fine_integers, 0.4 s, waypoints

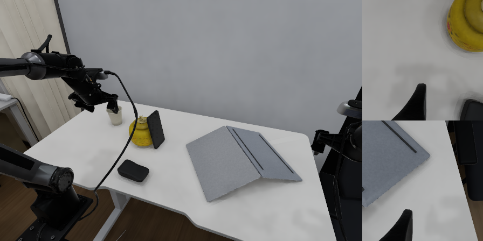R 258 -364 270, 51 -12 -85, -22 -97 0, 100. L 281 349 253, 47 7 -88, 20 -98 3, 84. Camera -189 -102 620, 77 27 -58, 33 -95 0
25833,-36381,27046,29440,-3357,8409,9980,28051,34909,25256,-30080,-3127,-7578,8394

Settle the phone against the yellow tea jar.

25833,-36384,27042,29440,-3356,8406,9927,34781,27562,22142,-32142,433,-6443,6272
